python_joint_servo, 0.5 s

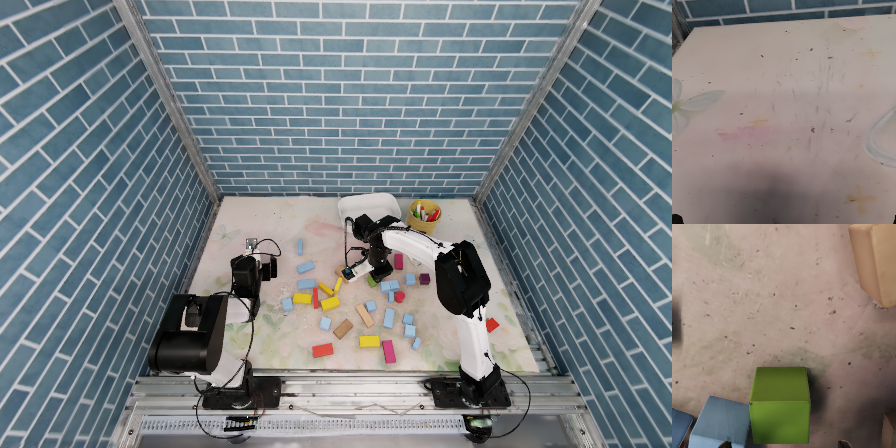R joints 34 124 98 -65 1 -79, 340 -74 57, -1 -2 -100, 92 39 -2, 47. L joints -1 87 21 43 -9 3, 381 320 97, 91 13 -40, 9 -99 -11, 94. Camera -122 62 884, 64 -1 -77, 0 -100 1
right.servo_j([0.590, 2.164, 1.715, -1.138, 0.015, -1.371])
right.gripper.move(0.047)
left.servo_j([-0.020, 1.524, 0.363, 0.746, -0.152, 0.051])
left.gripper.move(0.094)

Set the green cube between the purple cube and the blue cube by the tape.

right.servo_j([0.591, 2.194, 1.628, -1.004, 0.009, -1.363])
